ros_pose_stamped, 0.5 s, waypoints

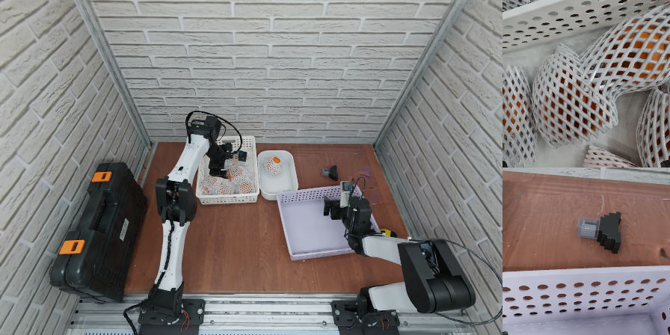R 371 -282 91, 90 -1 -43, 3 -100 7, 93. L 497 154 127, 16 -36 -92, -97 13 -22, 92. Camera -130 58 897, 63 0 -78, 1 -100 0
right_pose: {position: {x: 0.3711, y: -0.2819, z: 0.0909}, orientation: {x: 0.844, y: 0.031, z: 0.535, w: 0.023}}
right_gripper: {position: 0.0934}
left_pose: {position: {x: 0.4974, y: 0.1542, z: 0.1268}, orientation: {x: 0.629, y: -0.751, z: 0.194, w: 0.058}}
left_gripper: {position: 0.0924}

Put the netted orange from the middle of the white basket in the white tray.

right_pose: {position: {x: 0.3710, y: -0.2819, z: 0.0908}, orientation: {x: 0.844, y: 0.031, z: 0.535, w: 0.023}}
left_pose: {position: {x: 0.5182, y: 0.1427, z: 0.0619}, orientation: {x: 0.637, y: -0.746, z: 0.183, w: 0.064}}
left_gripper: {position: 0.0934}
